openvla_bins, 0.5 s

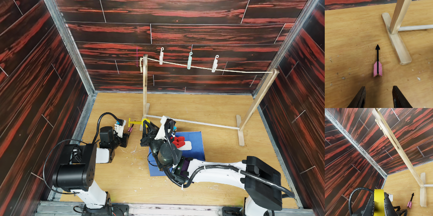R -62 61 693, -41 -76 50, 65 14 74, 13. L -208 142 965, 28 -27 92, 95 22 -22, 41. Camera 893, 0 -63 -78

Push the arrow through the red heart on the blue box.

128 128 128 128 128 128 13 129 129 129 127 128 128 117
